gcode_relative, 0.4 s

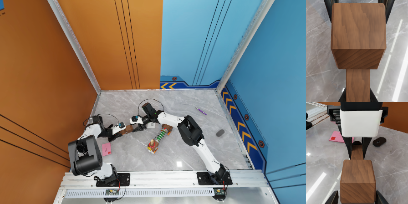R 310 208 75, -31 86 -41, 92 37 8, 50. L 277 295 49, 28 -54 -79, -93 -37 -7, 22. Camera -113 53 892, 63 0 -78, -1 -100 -2

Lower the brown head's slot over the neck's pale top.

T1 G91 G1 X-18.1 Y-31.9 Z78.6 A-11.1 B-1.1 C-9.0 S41.4
T2 G91 G1 X0.2 Y-0.1 Z-0.3 A0.0 B0.0 C0.0 S0.0
